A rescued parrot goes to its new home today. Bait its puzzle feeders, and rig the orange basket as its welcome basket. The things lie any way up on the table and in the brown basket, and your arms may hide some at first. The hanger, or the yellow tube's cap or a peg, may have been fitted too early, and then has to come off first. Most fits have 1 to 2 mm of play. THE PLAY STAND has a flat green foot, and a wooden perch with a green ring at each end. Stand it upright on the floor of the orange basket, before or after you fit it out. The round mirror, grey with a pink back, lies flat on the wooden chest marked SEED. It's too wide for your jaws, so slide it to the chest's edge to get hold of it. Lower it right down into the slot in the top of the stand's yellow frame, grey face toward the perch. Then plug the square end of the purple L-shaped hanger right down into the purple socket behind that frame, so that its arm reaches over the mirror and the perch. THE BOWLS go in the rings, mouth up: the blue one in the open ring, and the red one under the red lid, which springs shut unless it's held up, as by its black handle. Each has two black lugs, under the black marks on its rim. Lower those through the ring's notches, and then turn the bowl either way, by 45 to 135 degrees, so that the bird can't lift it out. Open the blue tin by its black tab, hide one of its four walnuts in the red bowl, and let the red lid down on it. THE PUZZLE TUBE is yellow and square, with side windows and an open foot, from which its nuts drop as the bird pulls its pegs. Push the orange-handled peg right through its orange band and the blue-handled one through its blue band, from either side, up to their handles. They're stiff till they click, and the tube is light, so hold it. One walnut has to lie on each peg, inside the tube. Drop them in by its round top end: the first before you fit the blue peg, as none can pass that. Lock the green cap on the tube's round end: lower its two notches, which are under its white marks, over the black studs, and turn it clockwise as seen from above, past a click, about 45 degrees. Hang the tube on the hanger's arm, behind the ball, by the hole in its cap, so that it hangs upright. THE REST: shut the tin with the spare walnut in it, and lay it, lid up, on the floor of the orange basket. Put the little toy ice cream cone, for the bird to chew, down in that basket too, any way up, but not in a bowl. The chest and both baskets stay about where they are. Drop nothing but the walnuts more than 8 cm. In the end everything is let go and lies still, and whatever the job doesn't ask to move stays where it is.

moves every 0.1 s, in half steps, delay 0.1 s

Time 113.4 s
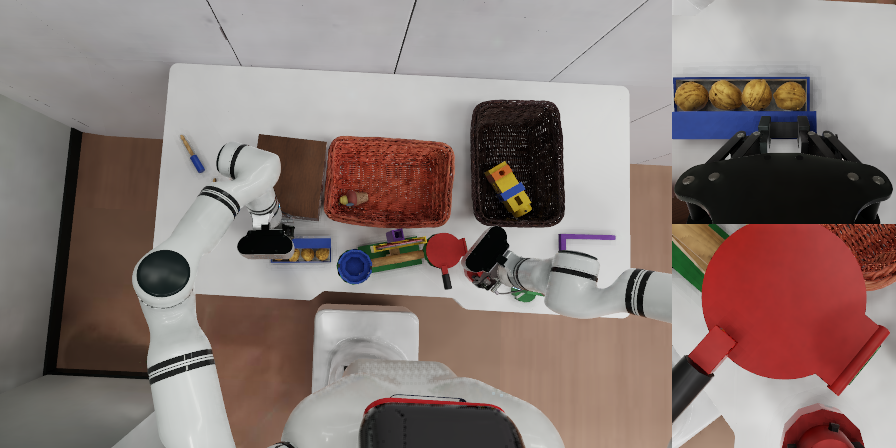C586 R584723239500600500562500579048e614596231 L465723254501594466400500499021e447619239

L505500497
hold
L501500497500500500514
L501500497500500500513
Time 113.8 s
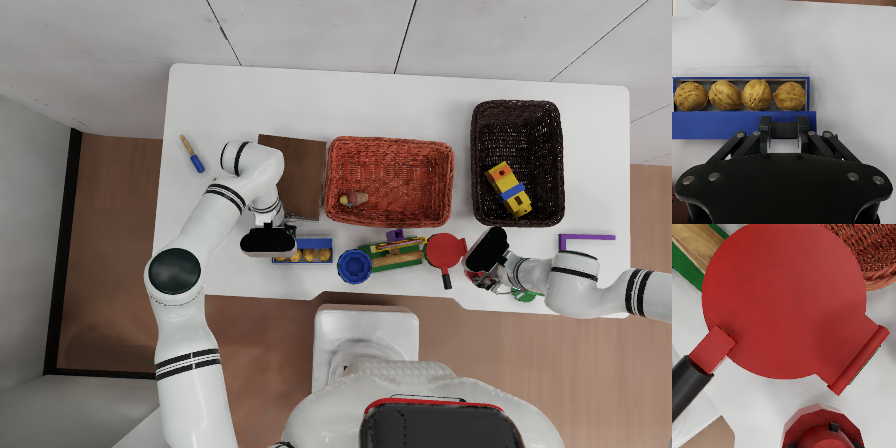C586 R584723239500600500562500579048e614596231 L466723254500594465400500499021e449620240

L499500498500500500511
hold
hold
hold
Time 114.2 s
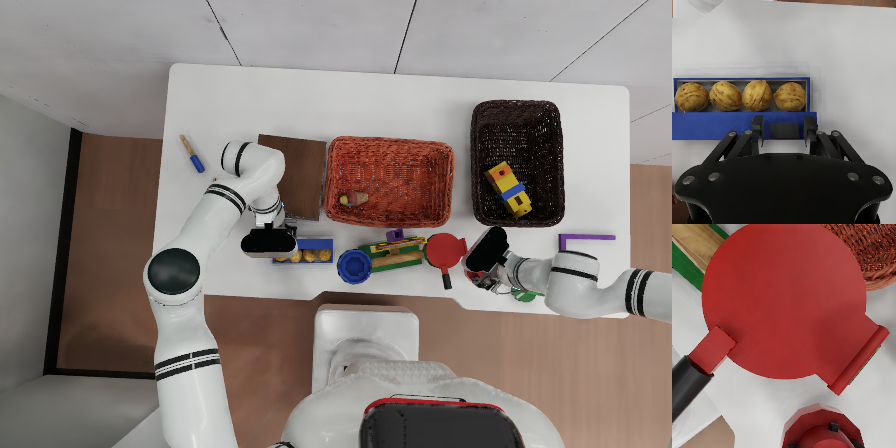C586 R584723239500600500562500579048e614596231 L466723254500594465400500499033e449620240

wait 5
L500500493
L500502486
L499504477
L498506471
L496508469
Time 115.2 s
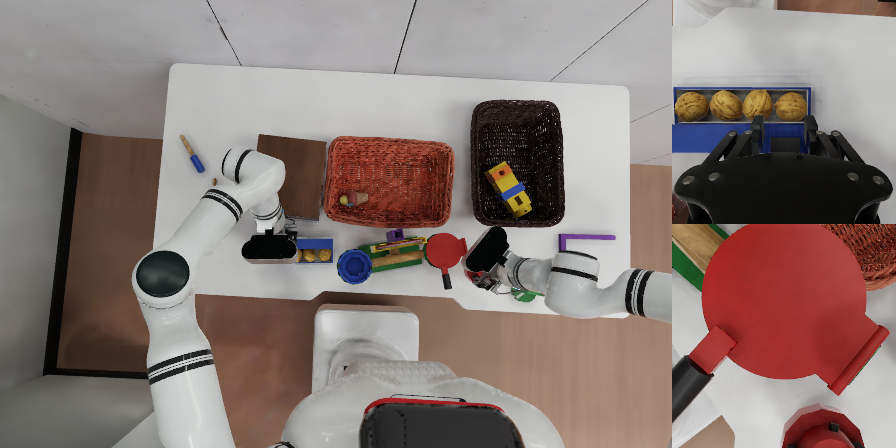C586 R584723239500600500562500579048e614596231 L466723250501594465400500499033e446619238

L498510471
L500518486
L499522498
L501516509
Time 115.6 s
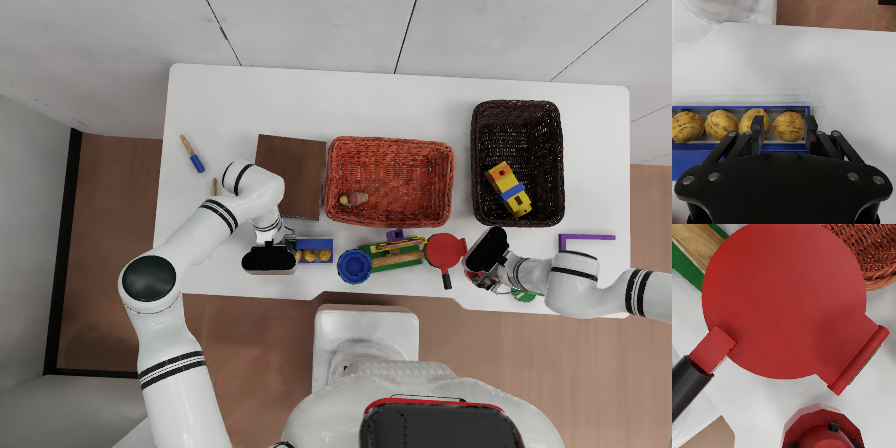C586 R584723239500600500562500579048e614596231 L466726246500594465400500499033e442620237

L503508515
L503500519
L506496520
L506494517
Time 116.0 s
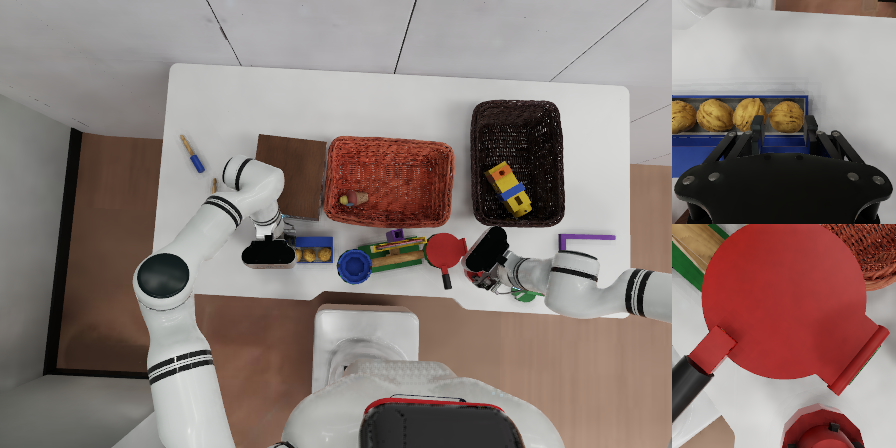C586 R584723239500600500562500579048e614596231 L465728249500594465400500499033e445622238

L507496510
L505498508
L505500511
L505500516
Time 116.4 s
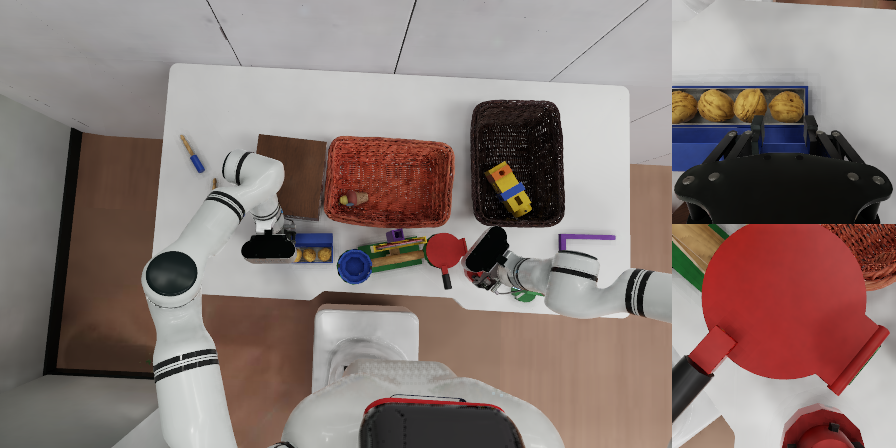C586 R584723239500600500562500579048e614596231 L465727251500594465400500499033e447622238

L506500513
L507498507
L507498503
L506498501
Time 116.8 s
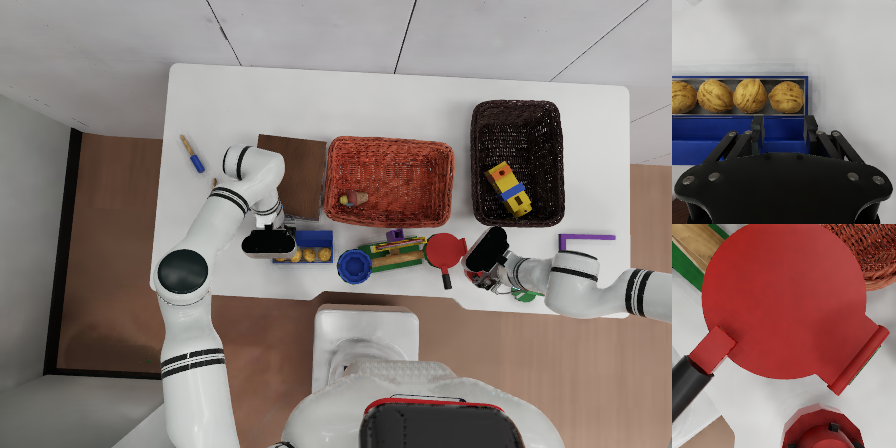C586 R584723239500600500562500579048e614596231 L465727253500594465400500499033e450623239

L504500499
L504500499
L504500499
L504500499
hold
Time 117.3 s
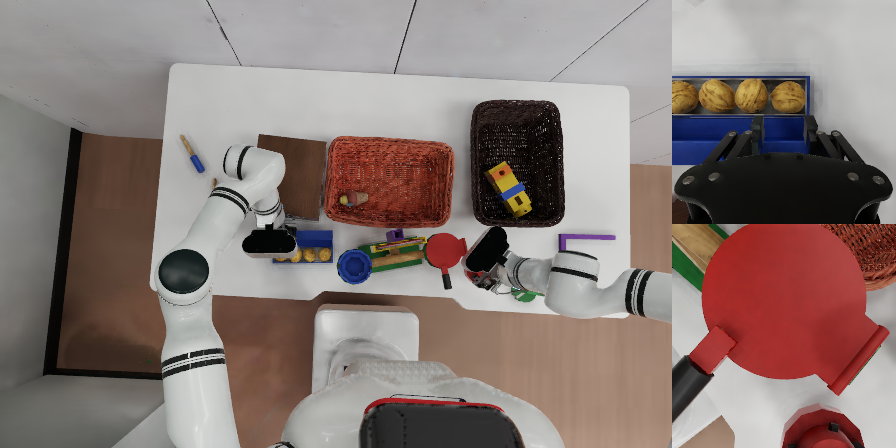C586 R584723239500600500562500579048e615596231 L465727253500594465400500499033e450623239

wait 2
R501500497502504506490 L501490494
R498500494506508513490 L502480492
R498498489510514522490 L497458492
R499494484511516528490 L496444491502500499500
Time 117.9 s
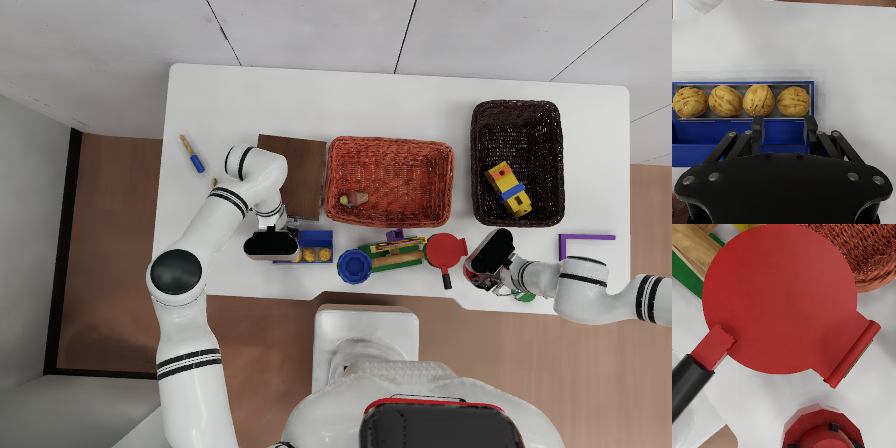C586 R583722239493600503565502576048e619596228 L467724252501594465400500499033e448621239

R503484483511516531490 L509438492502502489500
R503476486512516533490 L522440493502502482500
R502466492512516533490 L537448490502502475500
R502460489510514534490 L548456490504504469500
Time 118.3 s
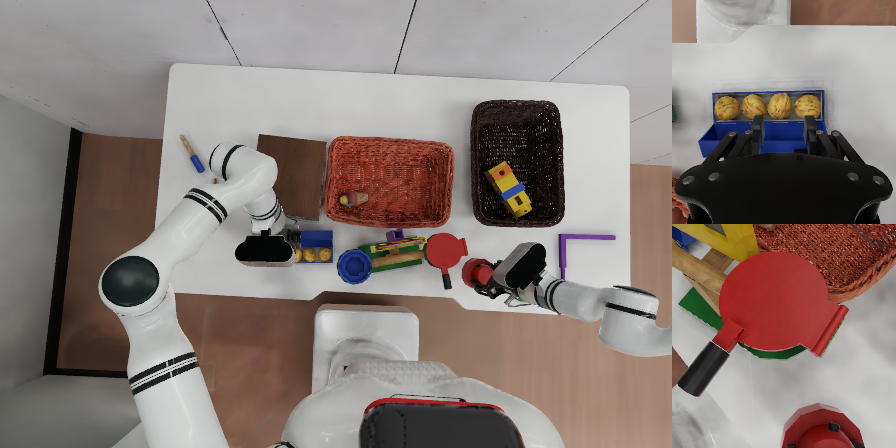C586 R582719236472595513571512570048e632594216 L472712250509594466401510502033e440614237

R498452494511512536490 L553462489504504466500
R491446501511512536490 L553462489506504465500
R483440506512508537490 L551462490506504465500
R481440503512506537490 L549462492505504463500
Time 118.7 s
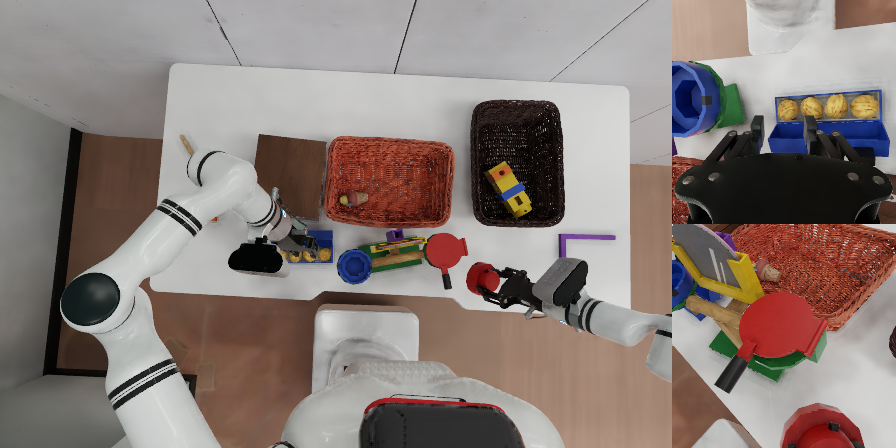C586 R581709234451584522572525565048e636588209 L484704248531590468406535507033e432612233

R480444499511504536490 L551464490503504465500
R478446495510506537490 L550464489504502466500
R475448495510506537490 L550462489506504465500
R472450494510508537490 L548462490505504463500
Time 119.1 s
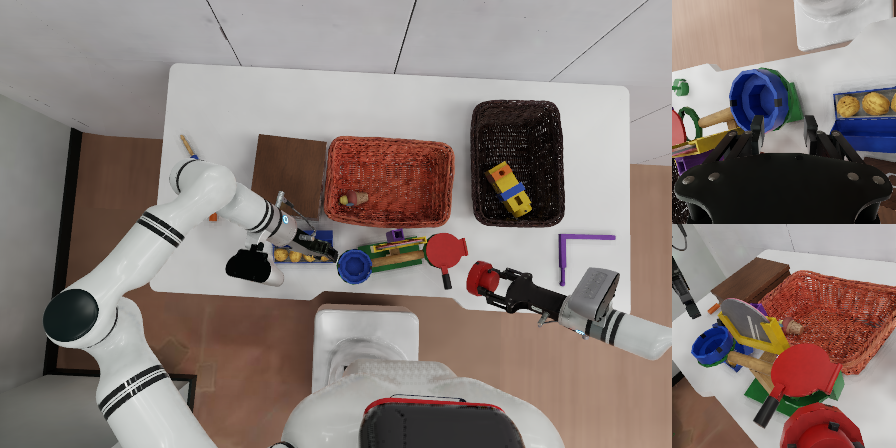C586 R577698234432567530566538565048e639590204 L495695246552580470419557513033e427615228

R465454494508506538490 L548462490503504465500
R462456494508506538490 L549462487503504465500
R461458495508506538490 L547462488503504465500
R460460493508506538490 L546462487503504465500
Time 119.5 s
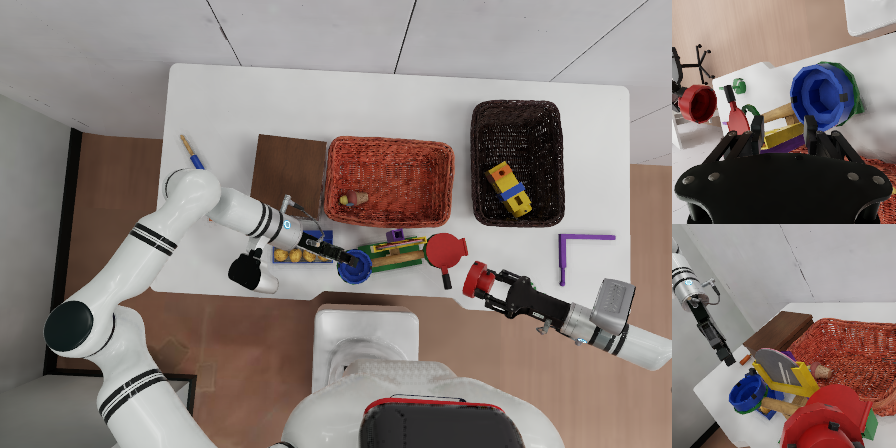C586 R571689234420548537559548565048e642596201 L505688245568567470435574519033e424619225

R458464491508506538490 L546460487503504465500
R457466492506508539490 L546458487503506465500
R457470492506508539490 L544458488505506463500
R455472493508508538490 L544458488505506463500
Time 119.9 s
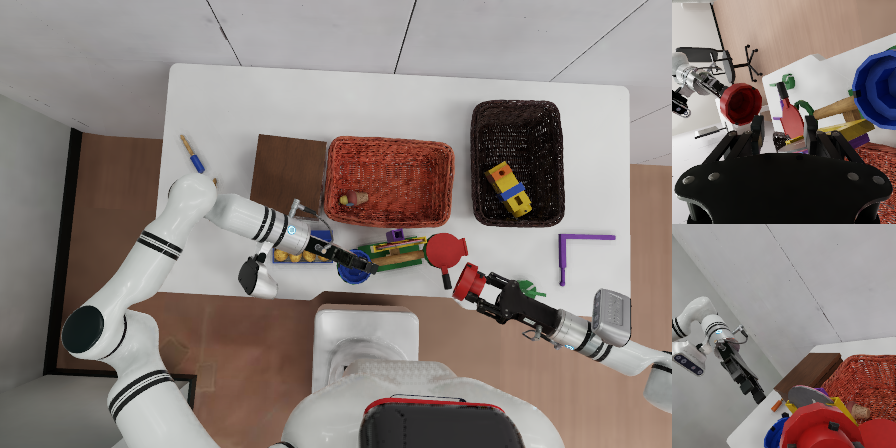C586 R562681234412521543547559566048e643611198 L516678242583547469460588526033e425627222

R456474491508508538490 L543458486503506465500
R456476491506508539490 L543456486501506466500
R472486494505504526490 L525474491500502478500
R475488495503504522490 L523480492500502481500
